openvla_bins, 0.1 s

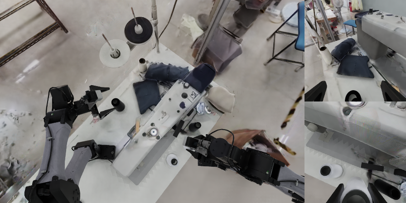R 152 172 662, -62 -3 78, 32 -92 23, 39. L -180 -11 718, 88 -29 38, 37 91 -18, 90. Camera 890, -2 -25 -97

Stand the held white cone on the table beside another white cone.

129 130 133 128 129 127 53 126 127 132 128 127 128 251
